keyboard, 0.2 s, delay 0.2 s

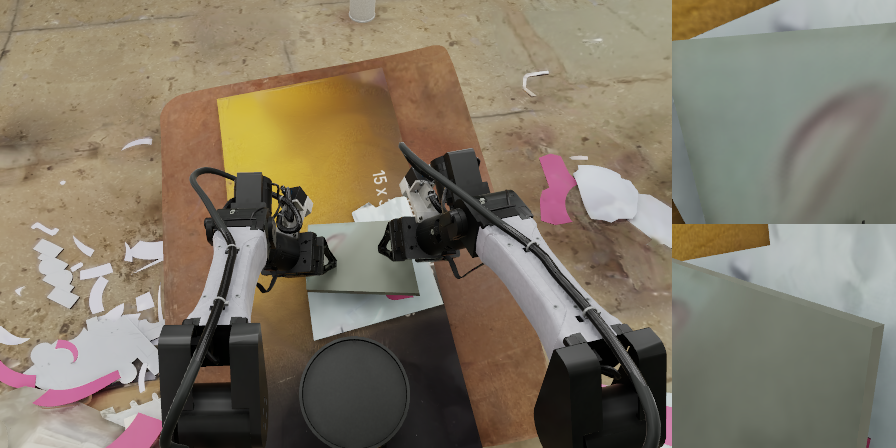R 106 720 438, -43 85 32, 90 36 25, 59. L -33 769 435, 54 80 26, 84 -51 -20, 56. Camera 1038, 0 83 56, 100 0 0

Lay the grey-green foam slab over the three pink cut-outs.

R> a1 f17 q1 j1 x1 L> d8 f4 k1 e1 l1 x1
